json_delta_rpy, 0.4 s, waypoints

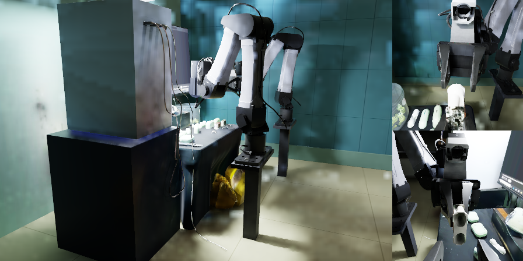R 226 -30 192, 10 100 1, 100 -10 1, 36. L 230 34 184, -3 -100 -2, -100 3 3, 15. Camera -209 1203 270, 40 -89 -21, -91 -41 0

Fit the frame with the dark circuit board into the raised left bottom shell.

{"right": {"position": {"x": 4.5, "y": 3.9, "z": -3.7}, "rotation": {"roll": -0.5, "pitch": 1.1, "yaw": -0.7}}, "left": {"position": {"x": 1.4, "y": -1.8, "z": 2.6}, "rotation": {"roll": -0.2, "pitch": -0.4, "yaw": 0.6}, "grip": 0.11}}
